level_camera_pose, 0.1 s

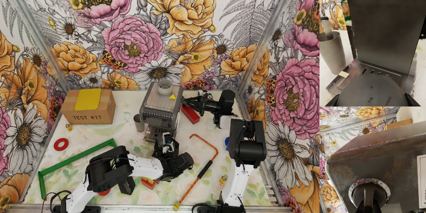R 132 658 577, -96 0 28, -6 97 -23, 10. L 16 793 439, -19 18 96, 98 5 19, 74. Camera 883, 0 77 64, 100 1 0
R533664394404500528494597477010 L504698360481518596598505519074

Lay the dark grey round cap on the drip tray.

R533664394404500528494597477004 L506699364485521597599501515068
